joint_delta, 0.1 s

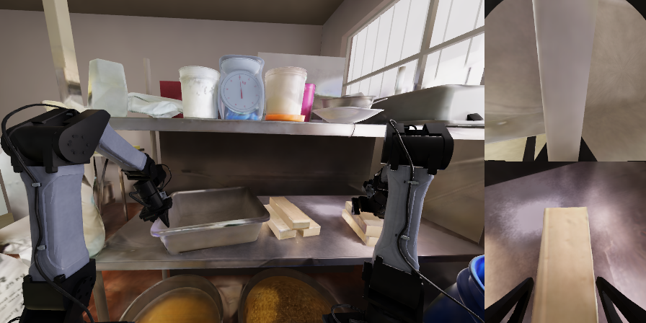R joints -41 104 62 -10 -17 -18, 374 -570 80, 64 -18 -75, -30 -95 -4, 92. L joints -3 96 61 -43 16 -16, 329 252 67, 18 -27 -94, 16 -94 30, 6. Camera -249 -4 424, 98 -5 -19, -5 -100 2

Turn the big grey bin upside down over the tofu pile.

R507531483578514512495 L499506500516501498494
